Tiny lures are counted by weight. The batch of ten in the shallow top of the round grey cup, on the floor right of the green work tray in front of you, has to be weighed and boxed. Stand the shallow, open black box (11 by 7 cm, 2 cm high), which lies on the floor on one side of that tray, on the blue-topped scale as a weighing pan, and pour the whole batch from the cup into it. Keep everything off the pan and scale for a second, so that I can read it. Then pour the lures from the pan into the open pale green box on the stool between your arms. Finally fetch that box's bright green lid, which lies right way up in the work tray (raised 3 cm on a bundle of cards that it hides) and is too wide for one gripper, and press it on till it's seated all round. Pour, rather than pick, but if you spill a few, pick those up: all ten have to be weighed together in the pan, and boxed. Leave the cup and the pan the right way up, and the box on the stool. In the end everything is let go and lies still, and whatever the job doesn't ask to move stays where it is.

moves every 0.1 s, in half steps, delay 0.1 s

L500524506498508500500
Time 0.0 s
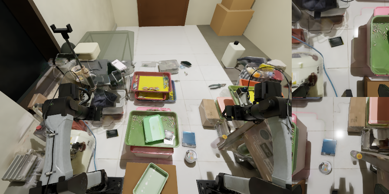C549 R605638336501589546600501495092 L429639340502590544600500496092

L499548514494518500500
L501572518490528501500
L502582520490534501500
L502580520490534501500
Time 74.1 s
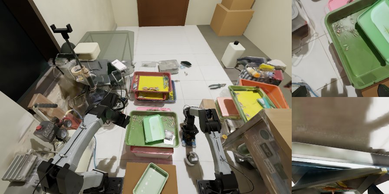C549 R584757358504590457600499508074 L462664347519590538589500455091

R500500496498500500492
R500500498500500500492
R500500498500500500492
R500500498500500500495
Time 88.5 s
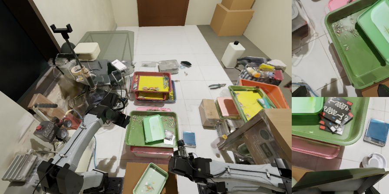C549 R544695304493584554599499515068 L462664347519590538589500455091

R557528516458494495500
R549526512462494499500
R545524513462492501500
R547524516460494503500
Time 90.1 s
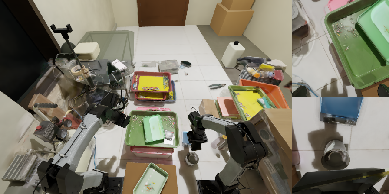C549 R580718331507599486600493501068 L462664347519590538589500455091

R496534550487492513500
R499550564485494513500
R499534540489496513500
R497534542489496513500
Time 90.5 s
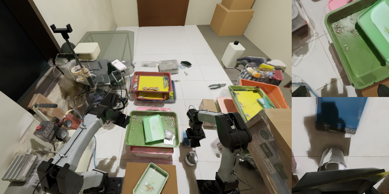C549 R581725338508597477600493503068 L462664347519590538589500455091

R498538552487496513500
R501554566485496513500
R499538542489496513500
R499538542491496513500
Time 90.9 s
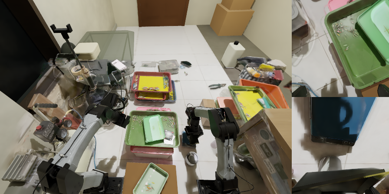C549 R583733345508594468600493505068 L462664347519590538589500455091

R500542548489496511500
R503558560487496511500
R503544536489498511500
R500544526495498512500
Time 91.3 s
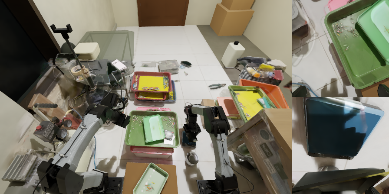C549 R584741352508591460600494507068 L462664347519590538589500455091

R496538522497500512500
R496544522497500510500
R497542512495500510500
R497534510497500510500
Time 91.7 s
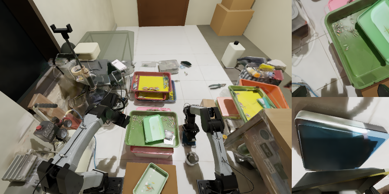C549 R584749355508590457600495508068 L462664347519590538589500455091

R497526512499500510500
R497516512501502510500
R497514508501502510500
R496514506501502510500
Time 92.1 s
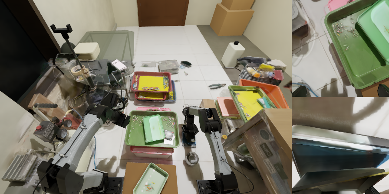C549 R584753356508590456600495509068 L462664347519590538589500455091

R496518506501502510500
R496520506501500510500
R497520508501502510500
R495514508503502510500
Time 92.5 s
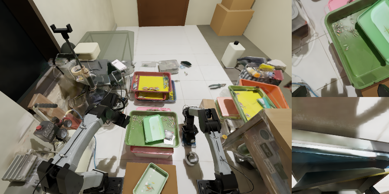C549 R585756356508589455600495509068 L462664347519590538589500455091

R495508510503502510500
R495504508503502510500
R495504508503502510500
R496502506503502510500
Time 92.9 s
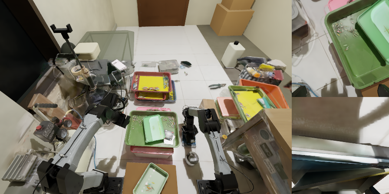C549 R585757356508589455600495509068 L462664347519590538589500455091

R496502506503502510500
R496502504501500508500
R494500502501500508500
R492500503
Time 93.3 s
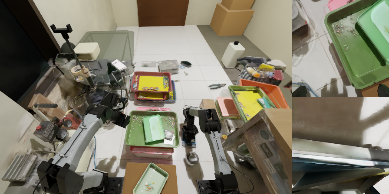C549 R585757357506590456600497509068 L462664347519590538589500455091

R494500502
hold
hold
hold
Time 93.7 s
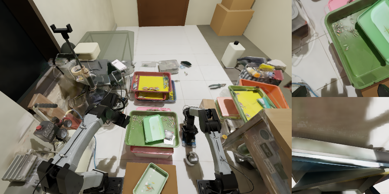C549 R584757357504590456600500509068 L462664347519590538589500455091

hold
R502500502500500498524
R502500502500500498524
R502500500500500498514
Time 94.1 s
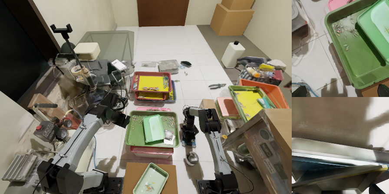C549 R584757357504590457600500509085 L462664347519590538589500455091

R502502496
R502502496
R502502496
R500476506 L506506502500506500500
R499450516 L510514503500512500500
R499426518 L516520505500518500496
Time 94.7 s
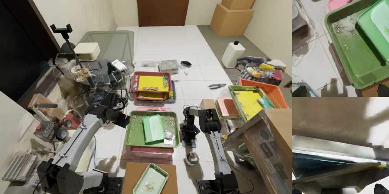C549 R584755357504589455600500509092 L462664347519590539589500454091

R497412516506500502500 L520530502498522500500
R497392514508500501500 L522538500496524500500
R498402520512500501500 L516532497494518500500
R493402519518498503495 L518530497496520500500
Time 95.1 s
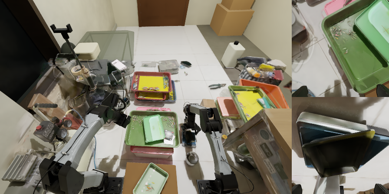C549 R584746357504588453600500509092 L464666349522590538585501448088

R492404505516494503495 L520530498496522498500
R488394501518492503494 L524534498496524498500
R488412507518492503500 L520532496496520498500
R483410509523488506492 L520532494496520498495
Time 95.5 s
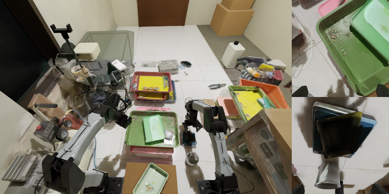C549 R584734358504591459600500509085 L466669350525590537581501441088

R476408506525482508492 L524532496496522498495
R470400504529480508492 L526536498496524498495
R463392509533476510492 L528540496496528498494
R456392507533474512492 L530540494496530498500
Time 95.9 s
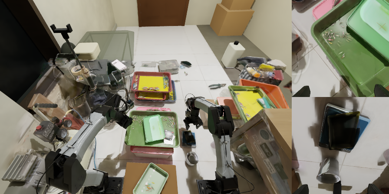C549 R582722359504595469599501516074 L468672351528589535576501435081

R460406501529474512492 L530536494496528498500
R450414498525472514492 L532536494496530498500
R441416492525470516492 L532538496498530498500
R443428492521472514492 L530536494498528498500
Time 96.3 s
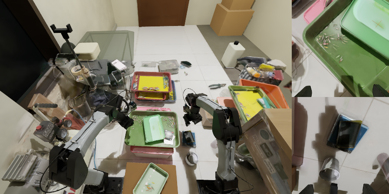C549 R576709361502599483596503528062 L470675352532589532568502427079

R435428491523468516492 L529538492496530498495
R429430491523466516492 L532540494496532498495
R439440489519470515492 L529536492496528498500
R431442489521468518492 L531538492496530496495
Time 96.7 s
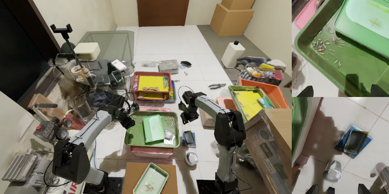C549 R567701361498600494591505542050 L473680353535589528559502419074

R425446490524466522492 L534538493498532496495
R417454492528464526492 L538544495496536496494
R411460491528462530492 L540546493496538496500
R413476489527464532492 L540544495498538496495
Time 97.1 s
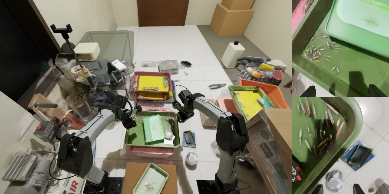C549 R556696362488599506582506557038 L477685354538590522548501412068

R415488486527464532492 L540538499500538494500
R421494486523466532492 L538534499500538494495
R428492481518470529492 L536526501502534494500
R438488483516474527492 L537516505504530494500
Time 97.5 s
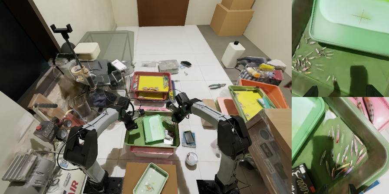C549 R544698364472594517571508570026 L480693353541590513534498406062

R456480481512480519492 L533502508505522492500
R462478481509482517492 L529500508505520492500
R463476485511484517492 L527500508504518494500
R463478485511484517493 L527502508504516494500
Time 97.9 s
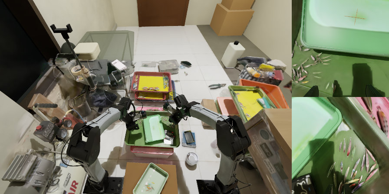C549 R539700365463591520565510576014 L482695354543590510525499403061

R465478483509486515495 L527502506502516494500
R467476483509486515495 L526502504502514494500
R469478484509486515495 L527502506502514494500
R469480482509486513500 L524502504502514494500
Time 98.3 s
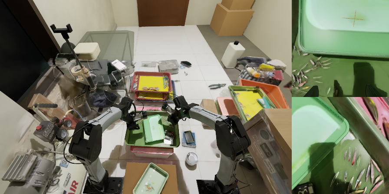C549 R535701365457588521561510579001 L483696354544590509521499402061

R473480482507488512500 L522500504502512494500
R479480482505490510500 L520498504502510494500
R483478483503492508500 L520496504502508494500
R487480483503494508506 L520496504502508494500
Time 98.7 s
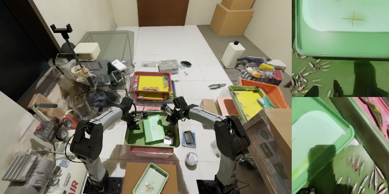C549 R533701365454586522558511581000 L484697354544590508518499402061

R487480483502494506500 L520496502502508494500
R489480483502494506500 L520496502502508494500
R489478487504494506500 L516496503502506494500
R493480492504496504500 L510496503
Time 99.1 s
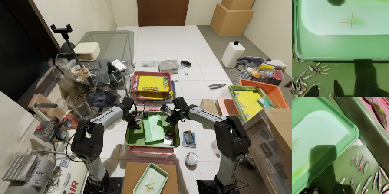C549 R532700364452585521557512582000 L485697354545589507516500401061

R496488498 L504498502
hold
hold
hold
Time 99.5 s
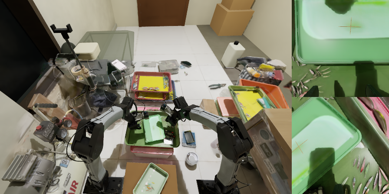C549 R531698363451584522555511583000 L486696355547588507514500401061

hold
R500524500 L502524500
R498542500 L504542498
R500554496498502498500 L501556488494502502500
R502558494494502498500 L494562472488502505500
R504562494492504497500 L494558472490500505500
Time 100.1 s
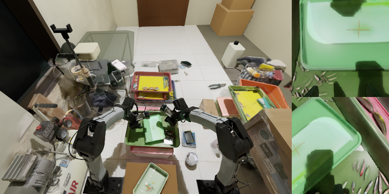C549 R530700364449582525555509583000 L488700358548587509514503401061

R504562494490504495500 L494548474492500505500
R506556494490504495500 L492538475492500505500
R500546494490504495500 L496532476490500505500
R496540496492504497500 L500528480492500505500
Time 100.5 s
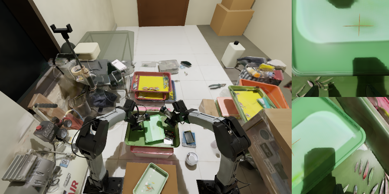C549 R530704363449583525554509583000 L489705357548587509513503401061

R494536496492504497500 L500524480492500505500
R494536496492506497500 L503518484494498502500
R494534496490506495500 L505516486494496502500
R494534496490508495500 L503516486494496504500
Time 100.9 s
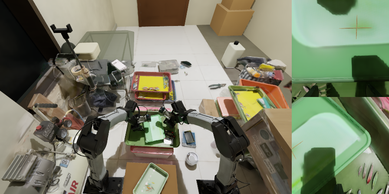C549 R528705363448582524553509584000 L490706356548587508511503401061

R500532500492508495500 L499516484492496505500
R504530504492508495500 L493514488492496505500
R508530505494508494500 L491514489494494504500
R506530506494508494500 L491514489494494504500
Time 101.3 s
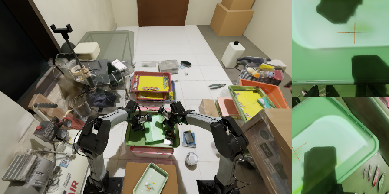C549 R527705362448582523553510584000 L491706356548587507511502401061

R506530506494508494500 L491514489494494504500
R508530505494508494500 L491514489494496504500
R506528504494506494500 L491514489494498504500
R504518504496504496500 L493510490
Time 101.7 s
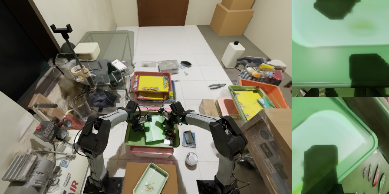C549 R527708362450584522555511583000 L491707356548588507512501401061

R500498506 L496506494
R498490506 L496504496
R498488506 L498502496
R498488506 L498502496
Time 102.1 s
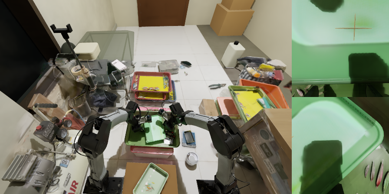C549 R528710362451585521556512582000 L491708355547588506513500401061

R498490506
R498492504
R498494502
R498494500
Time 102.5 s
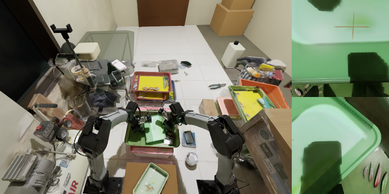C549 R527710362451584522556511582000 L490708355546588505513499401061

R500496500
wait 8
R496496498 L504498502
R492498499 L508498501
R488496499 L514494503
R484496497 L518492505
R480494500 L521490508
R478494500 L525484512
R476492500 L527480516
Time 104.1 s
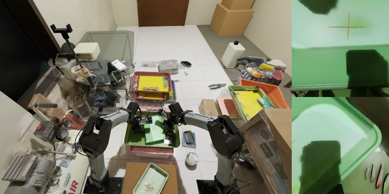C549 R527710362452585522556510582000 L491709353545589504512498401061

R476492500 L527478518506498494500
R478492500 L527478518505500492500
R478492498 L527476516505502492500
R478494498 L527476516505502490500
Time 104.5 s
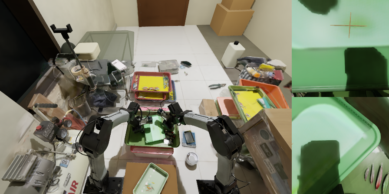C549 R526709362453585523557509581000 L491709353543590504514498401061

R478494498 L527476516505502490500
R478494496498496506500 L527478514505502490500
R479498492496494506500 L525480510503502490500
R479500488496494506500 L525482506503504492500
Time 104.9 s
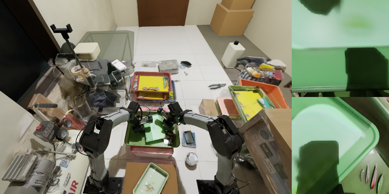C549 R527709364455585525559508580000 L491709355543590505515499401061

R477500486496494506500 L524484504503504492500
R477500486496492506500 L522484504503504490500
R477500484497492508500 L522484502501504490500
R477500484497492508500 L522484502501504490500
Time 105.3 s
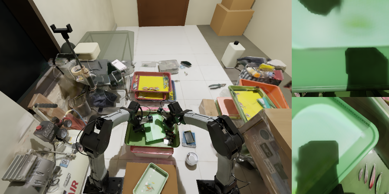C549 R527709364455586526560507580000 L491709355542590506515499401061

R473480484497490510500 L527458506505504488500
R469462482499490512500 L531430508509506485500
R467440483499488512500 L533410506511506483500
R463418483499488514500 L533392506511506481500
R457402485503486518500 L535380507512506479500
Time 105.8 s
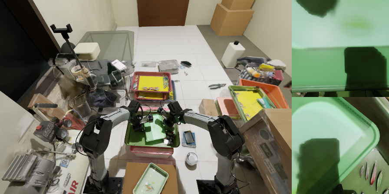C549 R527707363457587523560509580000 L492705354542591503514497401061

R455398485504486520500 L537376507514506479500
R455400485504486520500 L537380505512506479500
R457402483504486520500 L536382503512506479500
R457424483502486520500 L536404503512508479500
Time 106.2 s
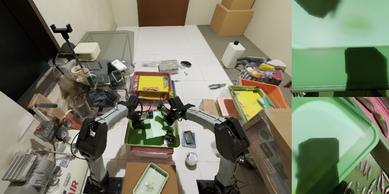C549 R527695363456587524560508580000 L491694354541591504515498401061

R456444481501486518500 L536426503512508477500
R456462479499486518500 L536444501508508479500
R456470477499484518500 L536448497508508479500
R456470477499484518500 L536450499508508479500
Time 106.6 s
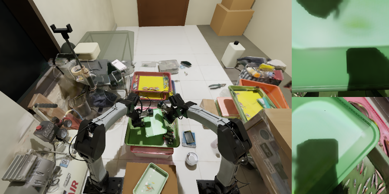C549 R527691364457586525560507579000 L492689355542591506515499401061

R456470477499484518500 L536452497508508479500
R456470477499484518500 L536450497508508479500
R456470477499484518500 L536452497508508479500
R460480455497490516500 L534460475504514478500
R467490432495496514500 L532470451500522478500
R468490402495504512500 L531472427500530476500
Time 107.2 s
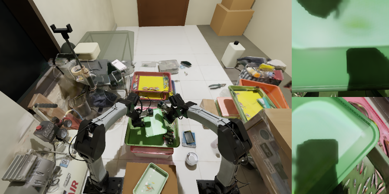C549 R527691363456586526561507579000 L492689354542591506514499401061

R467490382493508513500 L529476409498534476500
R467488380493512513500 L529476406500536478500
R469486384493514515500 L531472407500538476500
R471488388493516515500 L531474407500538476500
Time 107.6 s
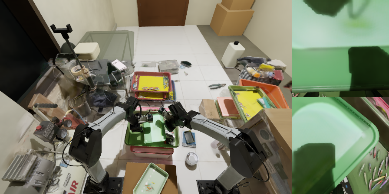C549 R527690349460586531568505573000 L491689344543590500503498400061

R472490392495518514500 L529474406498538476500
R474494396495522514500 L529476406498536476500
R478496399495524512500 L529476406498536476500
R481496431495518512500 L533474427498528474500
